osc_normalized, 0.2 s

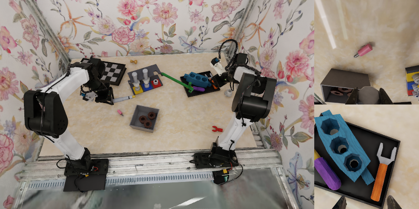R 426 -381 94, 56 23 -79, 48 -88 8, 51. L 302 190 118, 0 -26 -97, 100 -1 0, 27. Camera -183 -39 834, 53 0 -85, -5 -100 -3

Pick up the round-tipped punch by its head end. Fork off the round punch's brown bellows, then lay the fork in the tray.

[0.065, 0.107, 0.042, -0.043, 0.112, 0.246, -0.43, 0.000, 0.000, 0.000, 0.000, 0.000, 0.000, 1.00]
